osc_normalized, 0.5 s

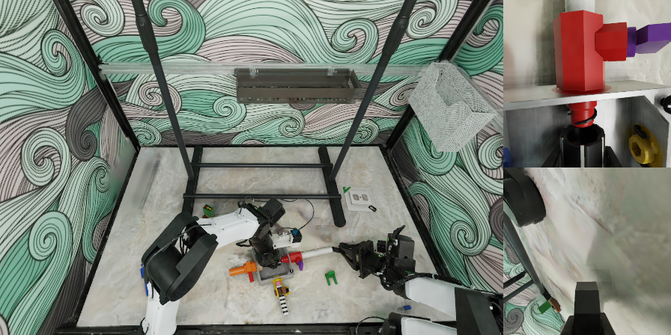R 253 -241 32, 59 51 -62, -66 -14 -74, 14. L 220 -4 29, -21 -35 -91, -94 -18 29, 29. Camera -52 74 844, 63 -1 -78, -1 -100 1

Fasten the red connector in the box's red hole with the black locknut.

[-0.003, -0.001, -0.002, 0.000, 0.000, 0.000, 1.00, 0.005, -0.009, -0.004, 0.000, 0.000, 0.000, 1.00]
